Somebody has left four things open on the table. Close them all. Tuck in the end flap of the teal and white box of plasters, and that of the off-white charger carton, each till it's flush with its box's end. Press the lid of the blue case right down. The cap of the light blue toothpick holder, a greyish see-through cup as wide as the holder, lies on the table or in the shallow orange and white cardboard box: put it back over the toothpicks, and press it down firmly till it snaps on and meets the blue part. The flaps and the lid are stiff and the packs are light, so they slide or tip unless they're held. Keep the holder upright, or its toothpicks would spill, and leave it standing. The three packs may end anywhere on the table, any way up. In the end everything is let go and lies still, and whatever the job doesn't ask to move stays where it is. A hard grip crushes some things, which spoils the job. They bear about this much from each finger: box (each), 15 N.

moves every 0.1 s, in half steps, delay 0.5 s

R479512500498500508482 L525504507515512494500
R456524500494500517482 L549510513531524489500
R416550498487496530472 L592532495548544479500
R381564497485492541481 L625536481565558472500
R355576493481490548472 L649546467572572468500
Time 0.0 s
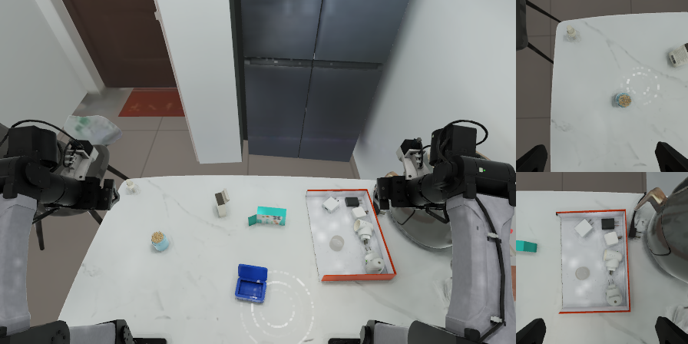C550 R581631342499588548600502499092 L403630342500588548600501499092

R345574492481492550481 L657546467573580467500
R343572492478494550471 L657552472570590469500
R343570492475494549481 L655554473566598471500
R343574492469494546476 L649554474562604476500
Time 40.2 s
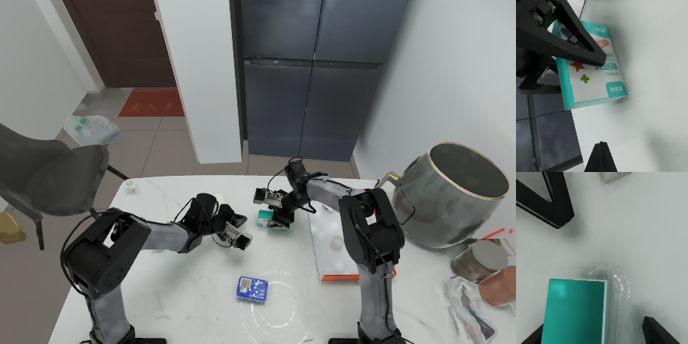C550 R507701369443582504510502599071 L489694365572551547468585457000

hold
hold
R515480487496498500506 L500502500500500500490
R529460474493496500506
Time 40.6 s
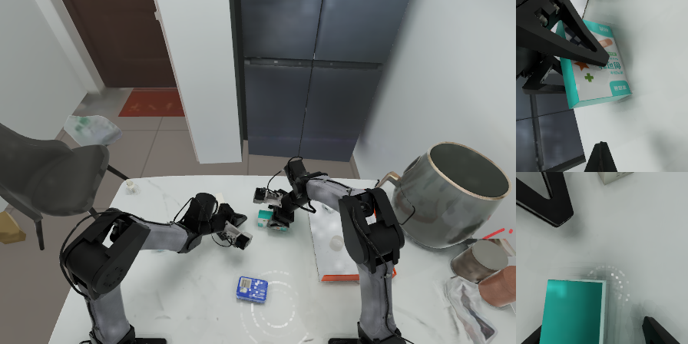C550 R507700370443582505510501599071 L489694365572551547468585458000

R546422483498500501511
R555386496506504503508
R555344535530524513505 L492490491491494501500
R551320568550540519500 L487478482483490503500
R549328569538546522500 L522468462461474497518
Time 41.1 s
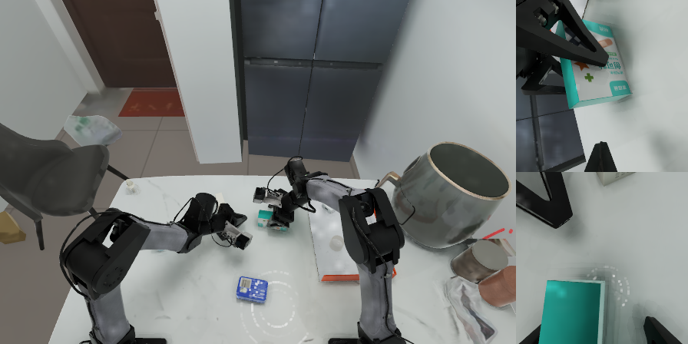C550 R509700369443582503511504599078 L489694365572550547468585458000

R550352566518546524500 L559470445442460492518
R548370571491536524500 L607490429424452488532
R544364576472528528500 L633498426416448486519
R534384575476516523500 L634506432410440488528
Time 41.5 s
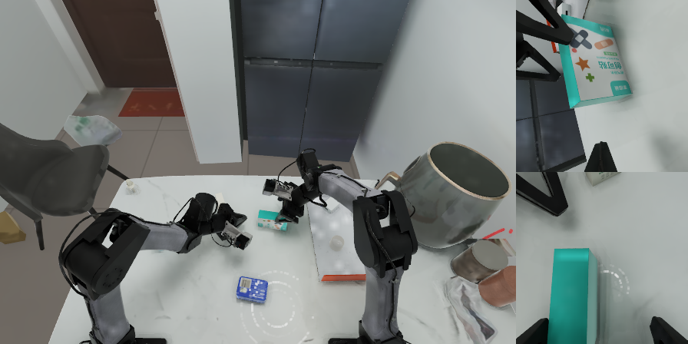C550 R516685373441580515520496598084 L488691365572550547469585458000

R528430556479510516500 L629524435406436490519
R513488511477504509500 L621556446402430499528
R504510486480502505500 L612576454399428505519
R499514475483500503500 L608578475404424509513
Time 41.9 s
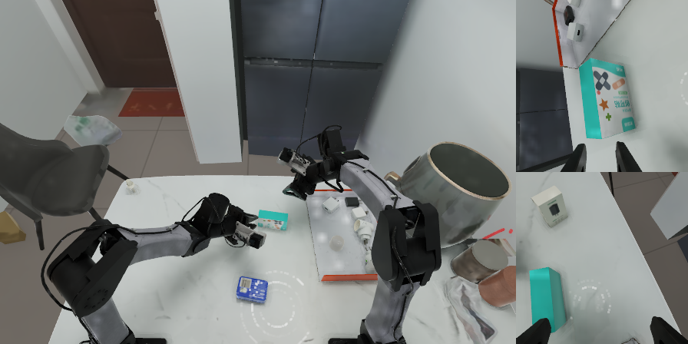C550 R525656393437568537543491590084 L508682352572556541484571431040

R500508479489500502500 L605578486410422513500
R500506484491498501500 L599578496424432512500
R499506487494498501500 L594582499438442513500
R500504488 L564586502460462514500
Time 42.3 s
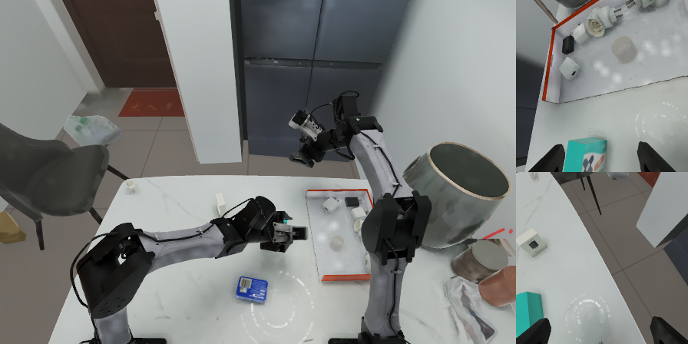C550 R528650399435567536546497589084 L530680344569564533505541409072

R499502494 L543586507480478514500
R500502496 L512576500488488516500
R500502496 L501560497495492515500
L495546496496492514500
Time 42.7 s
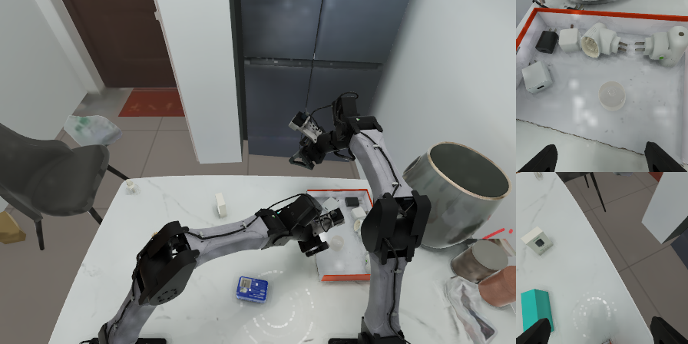C550 R528651398434568534546501589084 L552683345565572526532506405075

L497540495497492511500
R500496500 L497538495497494511500
R500494500 L497538495497494511500
R500494500 L497536495499496510500
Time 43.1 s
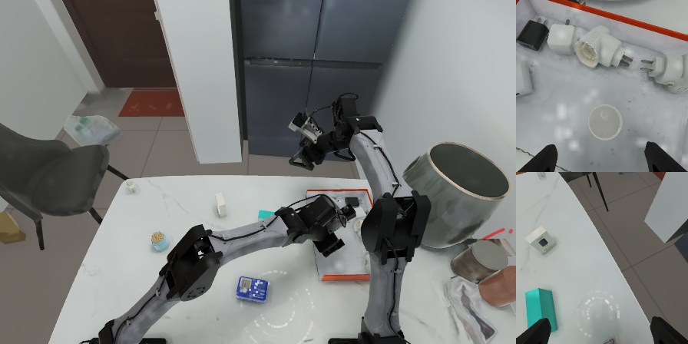C550 R527651397434567533546502589084 L558690347562574524538499408075

R501494502 L497530495499496510500
R500494500 L498518497499498505500
R500494500
R500494500 L499496503
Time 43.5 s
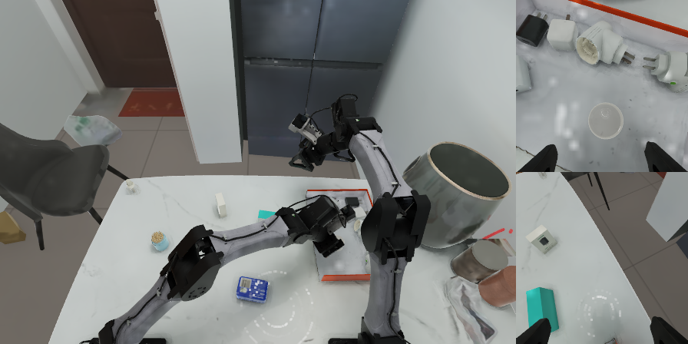C550 R527652397434568532546503589084 L558691347560576525540499408075

R500494500 L499494503
R501494502 L499494503
R500494500 L499494503
R500494500 L501494502
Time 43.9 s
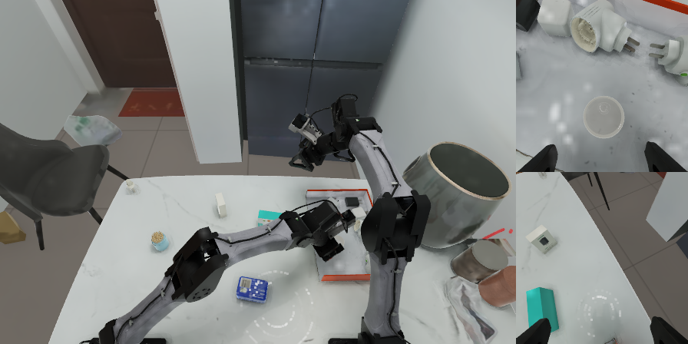C550 R527652397434568532546503589084 L557695346557578525541499409075

R500494500 L499494503
R501494502 L501494502
R501496502 L501494502
R500494500 L503494501
R500494500 L513506502
R500494500 L522518506501500502500
R500496500 L529530511
R500496500 L527552510
R500496500 L519564505497500506500
R500496500 L516564504497500506500
R501496502 L512546500497500506488
R501496502 L505528497499500505488
R500496500 L500518496499500505492
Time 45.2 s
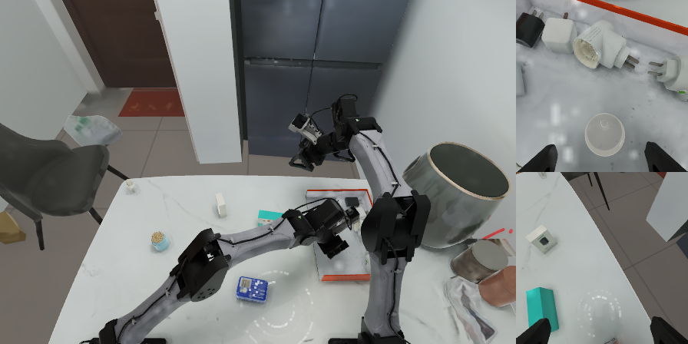C550 R527652397434568532546503589084 L563696348560576526541500409075

R500496500 L497516495
L497516495
R500496500 L497518495
R500496500 L497520495
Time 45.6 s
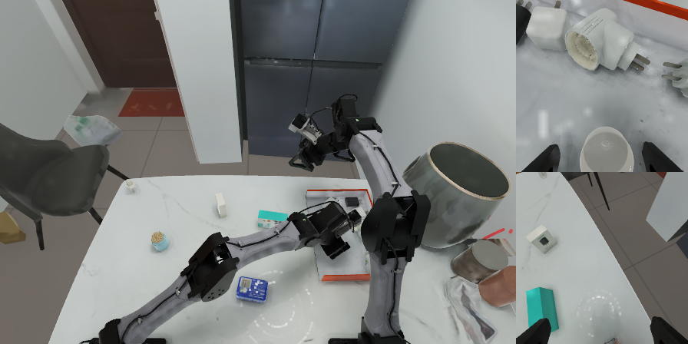C550 R527652397434568532546502589084 L565700349559576526541499409064

L499518494
L500512496
hold
L503496501
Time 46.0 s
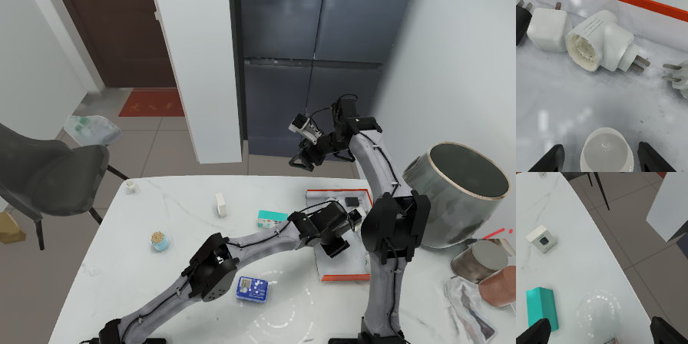C550 R527652397434568532546502589084 L565700349559577526541500409063

L501494502
L501496502
hold
hold
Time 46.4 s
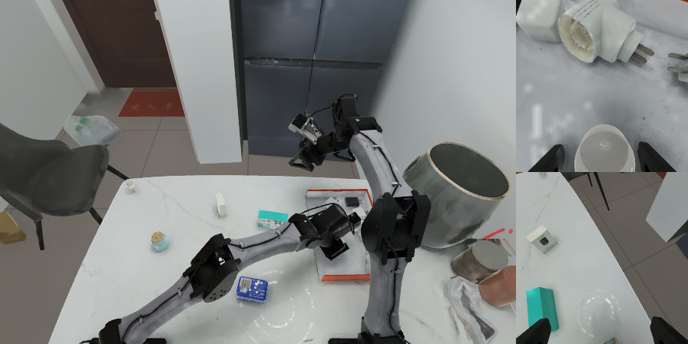C550 R527651397434568532546502589084 L564703348557578525541500409063

L498500501500500500491
L498500501500500500491
L500500500500500500482
L498500501500500500482
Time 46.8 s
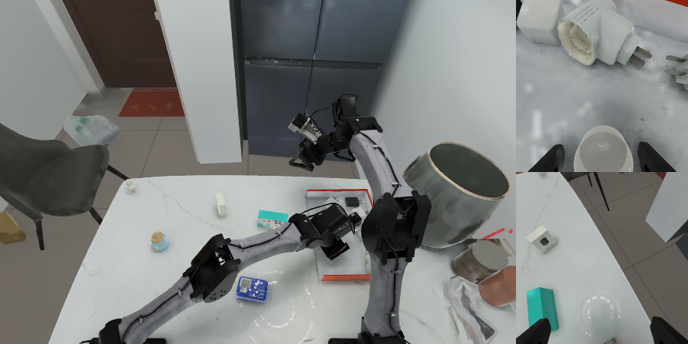C550 R527651397434568532546502589084 L565702349557578525541500409061

L498500501500500500482
L500500500500500500482
L500500500500500500491
L500500500500500500491
L491482496498500504491
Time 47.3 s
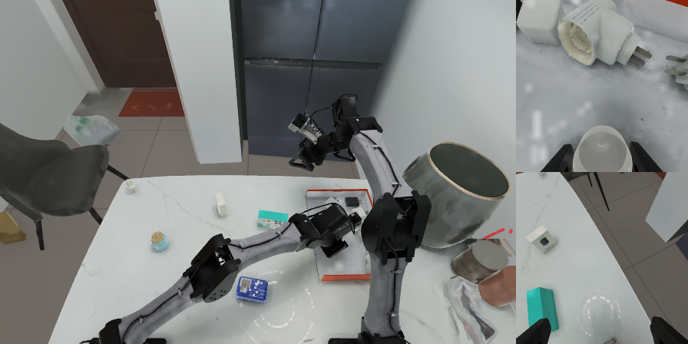C550 R527651397434568532546502589084 L565702349557578525541500409044

L482466492496500509490
L486420496498502504490
L494376501503504498490
L459378505509508495490
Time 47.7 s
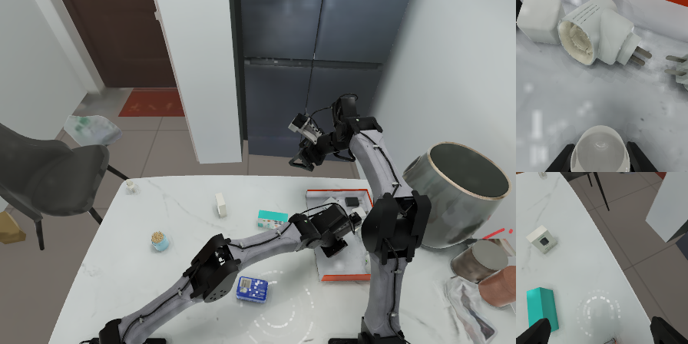C550 R527651397434568532546502589084 L565702349557578525541500409044

L412410500509512499490
L348462489505514513490
L340434507511516503490
L347404515514518492490
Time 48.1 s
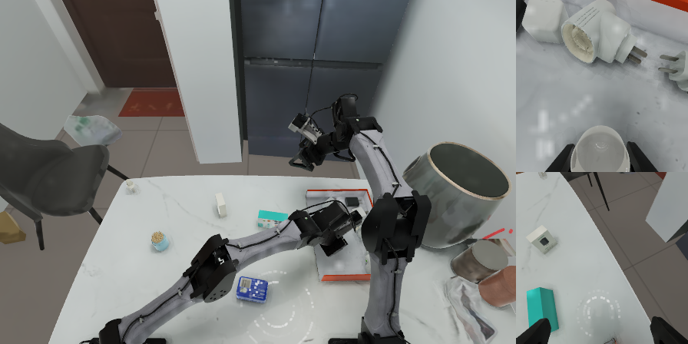C550 R527651397434568532546502589084 L564693348557578525541500409044

L351396510515522489490
L348410497512524493490
L343430489511526498490
L339442485508526502490
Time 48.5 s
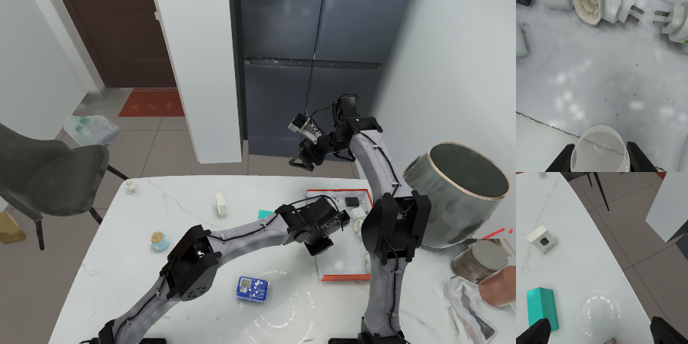C550 R527651397434568532546502589084 L541693344545587521538503407044

L334448480506528503490
L330452473505528504490
L326458467502530508490
L325462460501530509490
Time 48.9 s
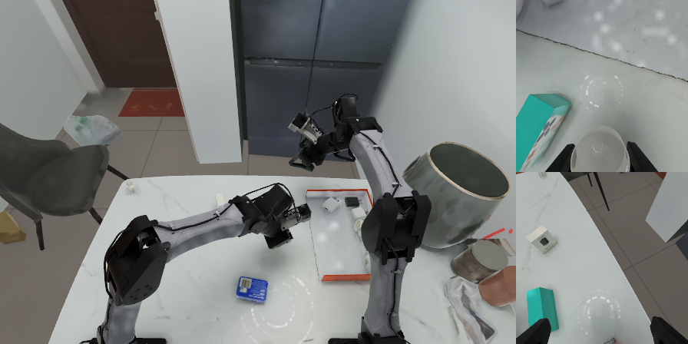C550 R527651397434568532546502589084 L513684345544587522533507406044

L327466457499532510490
L331466452500534507490
L339466450499538503490
L347478455498538489490
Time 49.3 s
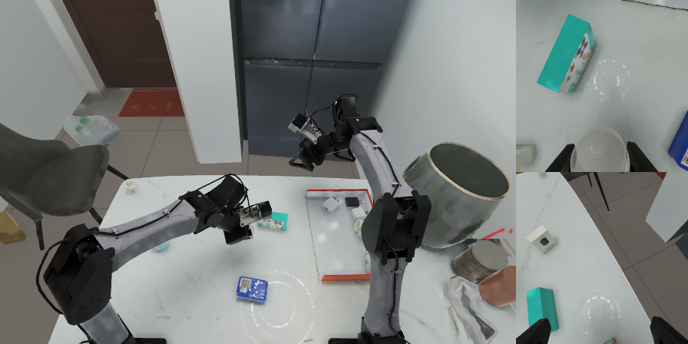C550 R527651397434568532546502589084 L485678346542588522527511404044

L353490462495536475490
L368518475488528459490
L384536486483524443490
L420544493479516448490
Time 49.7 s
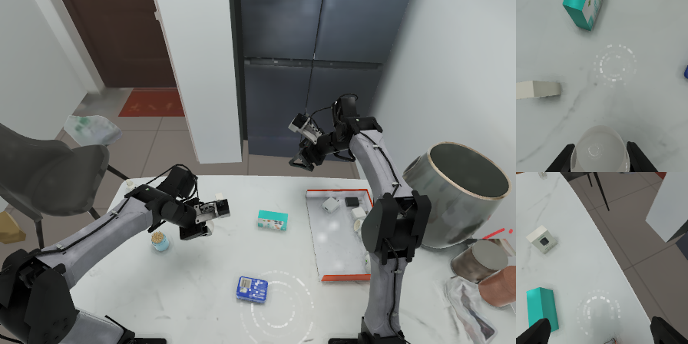C550 R527651397434568532546502589084 L456673346538590522521515403044

L445526501486508455490
L488490495496508470490
L508478491500508479490
L518478483497506483490
